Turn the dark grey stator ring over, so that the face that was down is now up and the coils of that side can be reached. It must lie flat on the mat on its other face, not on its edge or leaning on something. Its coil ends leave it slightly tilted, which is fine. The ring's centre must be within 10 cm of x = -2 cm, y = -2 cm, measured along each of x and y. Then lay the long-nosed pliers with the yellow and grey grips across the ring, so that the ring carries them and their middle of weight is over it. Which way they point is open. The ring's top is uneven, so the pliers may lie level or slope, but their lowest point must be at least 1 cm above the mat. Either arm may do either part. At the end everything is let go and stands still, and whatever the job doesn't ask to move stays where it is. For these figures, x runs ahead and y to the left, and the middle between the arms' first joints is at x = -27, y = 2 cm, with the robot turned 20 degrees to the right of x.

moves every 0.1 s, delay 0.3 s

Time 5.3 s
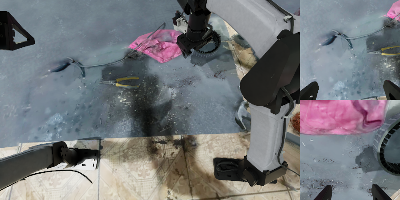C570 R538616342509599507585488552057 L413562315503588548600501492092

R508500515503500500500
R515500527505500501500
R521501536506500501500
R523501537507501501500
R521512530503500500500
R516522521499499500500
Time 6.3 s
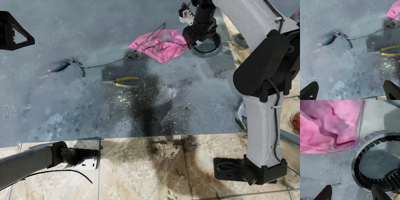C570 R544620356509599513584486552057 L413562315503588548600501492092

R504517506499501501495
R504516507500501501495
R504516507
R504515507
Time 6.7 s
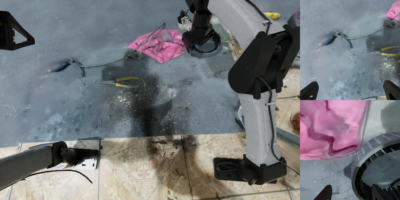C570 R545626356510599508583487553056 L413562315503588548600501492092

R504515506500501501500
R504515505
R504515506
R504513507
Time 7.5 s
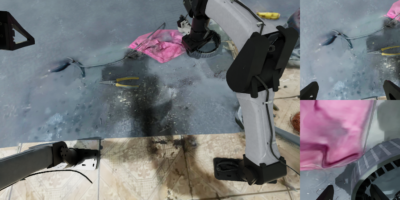C570 R546631357511599507583487554052 L413562315503588548600501492092

R504508503
R503508503
R503508503
R503508503
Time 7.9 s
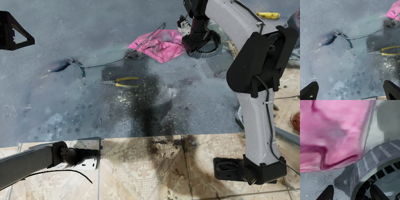C570 R546632357511599508583487554052 L413562315503588548600501492092

R503508503
R503508503
R503508502
R503508501
R502508501
R502507501
R502506501
R502506501
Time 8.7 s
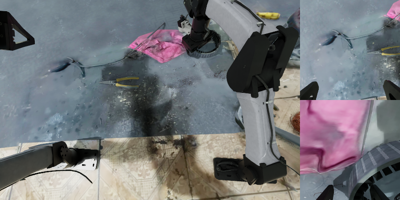C570 R546632357510599508584487553052 L413562315503588548600501492092

R502505501
R502506501
R502506501
R502506501
R502506501
R502505501
R502504501
R501504501
R500504501
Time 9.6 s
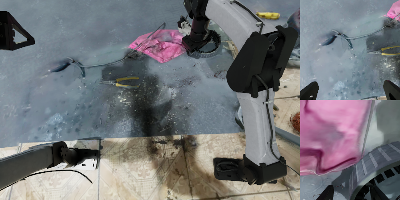C570 R546633357511599508584487553052 L413562315503588548600501492092

R500504501
R500504501499500501460
R500504501499500501460
R500503501499500501468
R498502499499500502484
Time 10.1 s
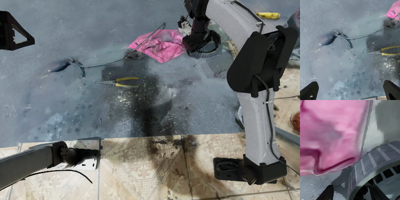C570 R547633357511599508584487553043 L413562315503588548600501492092

R498502499499500502484
R498502499499500502485
R499496503501500501490
R500489506504500501490
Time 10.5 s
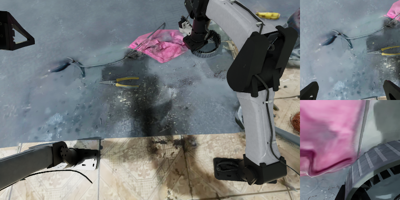C570 R547633358512599508584486553017 L413562315503588548600501492092

R502472511509501500490
R503455517514501499490
R503439517518501501490
R503422518521501502490
R497411513523502506490
R492401509524502511490
R484395503524503518490
R477395501525504524490
R472400499524505528490
R469408497522505531490
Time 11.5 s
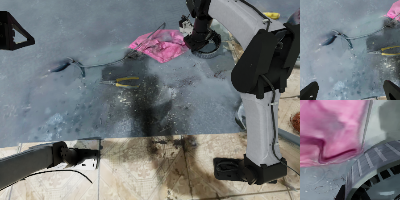C570 R546629355507599508584490553017 L413562315503588548600501492092

R467413496521505533490
R465414496520504534490
R464412495520503535490
R462408495521503536490
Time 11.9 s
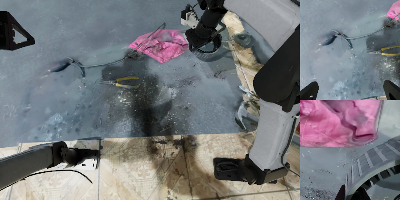C570 R539618348487599511587506550017 L413562315503588548600501492092

R461406493521502537490
R460404491521501538490
R460404489520500539490
R459404486520499540490
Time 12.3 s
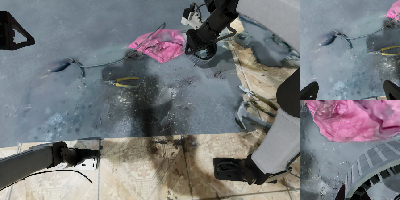C570 R532612339465593510585528544017 L413562315503588548600501492092

R459404483520497541490
R458403481520496542490
R457401478520495543490
R456398476520493544490
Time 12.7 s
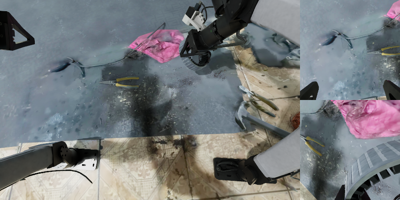C570 R525605330444582511579548538017 L413562315503588548600501492092

R457395473521492545490
R456393469521490546490
R458392465522489546490
R461391463522488545490
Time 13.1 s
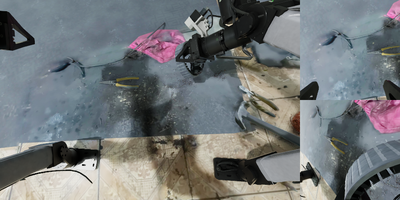C570 R519599321427567512567567532017 L413562315503588548600501492092

R465391463523487544490
R468390462524486543490
R472392462526486541490
R476393461527486539490
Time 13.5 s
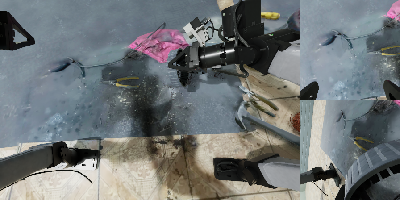C570 R510593311412546513548584527017 L413562315503588548600501492092

R482396466528486534490
R487399470530487530490
R492404476532488526490
R495410478532489523490
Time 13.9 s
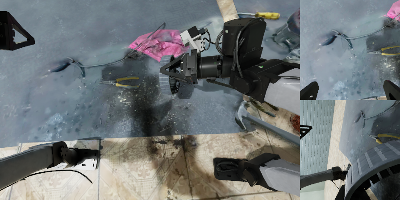C570 R503588303405527512529593522017 L413562315503588548600501492092

R496415478532489520490
R497418478531489518490
R497420478531490517490
R498421478531490517490
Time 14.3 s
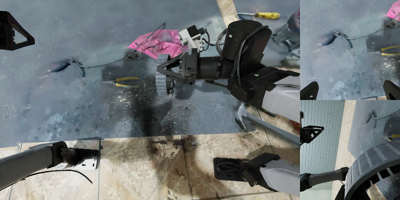C570 R501583302402518512520596521017 L413562315503588548600501492092

R498421478531490517490
R498421478532490517490
R498421478532490517490 L503501501501502499500
R498421478532490517490 L506502501502503498500
R498421478532490517490 L514504502506508496500
R498421478532490517490 L522503504510513493500
R498421478532490517490 L530499505515518491500
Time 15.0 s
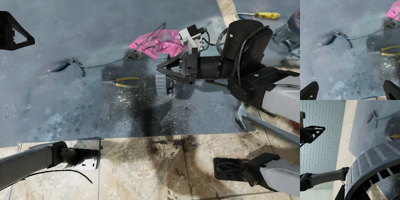C570 R501583302402518511520596521017 L413562315503588547600501492092

R498424480531491516490 L535495507519521489500
R498433484528492515490 L539494508520523489495
R499445491524495512490 L541494508521524488495
R499455497521497510490 L542492508521525488500
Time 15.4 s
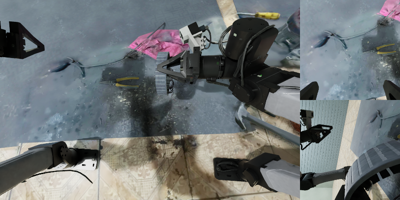C570 R501578300401514509516595526017 L418567314512586550599495483092

R500459499520499509490 L541492507521525488500
R500459500520499509490 L542490505522525488500
R500459500520499509490 L543490503522525488500
R500459500520499509490 L543489500522526488500
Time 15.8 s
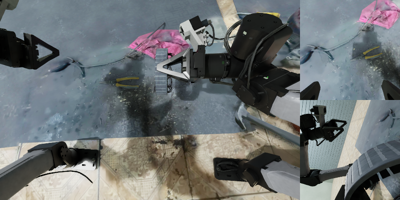C570 R501573297401509505510594532017 L428570315531577556593488465087

R500459500520499509490 L542487499522526488500
R500459500520499509490 L542488497522526488495
R500459500520500509490 L542488495522526488495
R500460501519500509490 L542488492522526488500
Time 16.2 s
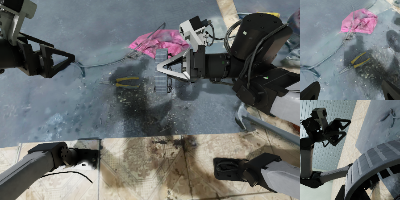C570 R501573296401509505510594532017 L439572315550564558582485445087

R500462501518500508490 L541487491523526487500
R500466501516500508490 L540487489523525487500
R500470502515500507490 L539486487523525487500
R500472502514501507490 L538485485523525487495
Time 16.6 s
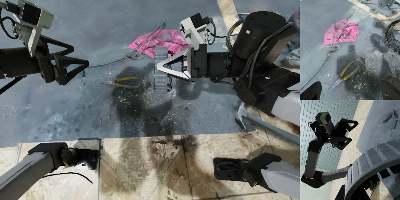C570 R501571296400507504508593535017 L450575313568551553567486427083

R500472502514501506490 L537485483522525487495
R500473502514501506490 L536486481522525487500
R500473502514501506490 L535487479521525487500
R500473502514501506490 L533489478520525486500
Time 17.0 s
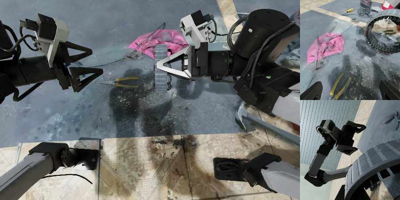C570 R500570296400506504507593537017 L462576310583536543549492413080

R500473502514501506490 L532491478519525487500
R500473502514501506490 L530493477518525487500
R500473502514501506490 L529492476519525487500
R500474502513501506490 L528492475518523488495
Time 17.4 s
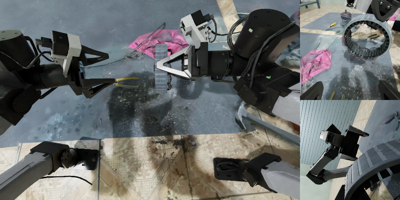C570 R500570296400506504507593537017 L472577305594521528528502404079

R500478502512501505490 L527492475518522489495
R500484502509501504490 L528489478515517490500
R500490502507501503490 L529489483513513492500
R500494502505501502490 L524489488509508494500
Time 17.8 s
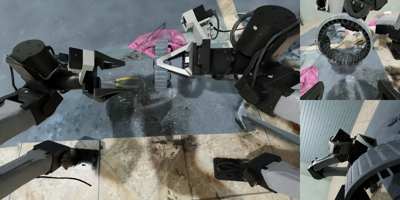C570 R500566296400504504505591541017 L482580299599509508507512401075

R500494502505501502490 L518491494506503496500
R500494502505501502490 L509492499504500497500
R500494502505501502490 L505493503502498498500
R500494502505501502490 L503495504501497499500
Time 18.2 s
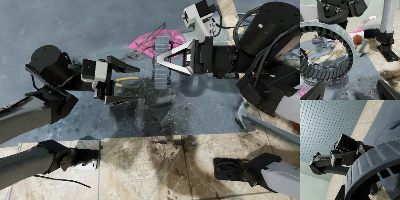C570 R500565296400502504504590544017 L490579292600503494493522403074

R500494502505501502490 L503496504
R500495502504501502490 L503496504
R500497502503501501490 L502496503
R500499502 L502496503
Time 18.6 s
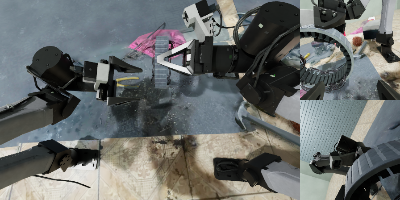C570 R500564296400502504503589545017 L492578292600502493493524403074

L502496503
L502496503
L502496503
L502496503
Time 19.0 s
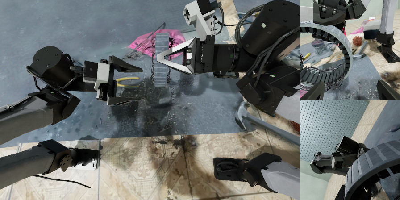C570 R500563297400500504502588547017 L492578292600502494493524403074

L502496502
L502496502
L501496501
L501496501
L501496501
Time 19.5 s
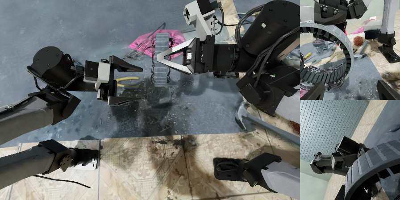C570 R500563297400500504502588547017 L492578292600502495494524403074

L501496501
L500496501
L500496501
L501496501
L501496501
L500496501
L500496501
L501496501
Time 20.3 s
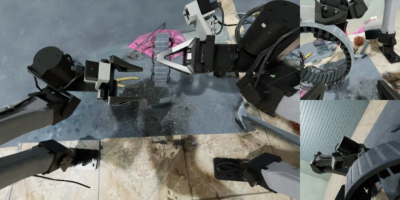C570 R500563297400500504502588547017 L492578293600502495495524403074

L501496501
L506494500500501498500
L512492500
L522490499
L525489501501500497500
L521490503502499497500
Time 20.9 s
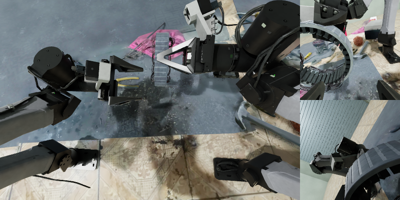C570 R500563297400500504502588547017 L493578292600502494494524403074

L518494506501498498492
L516493505502498498492
L516492504502498498500
L513493504502498498500
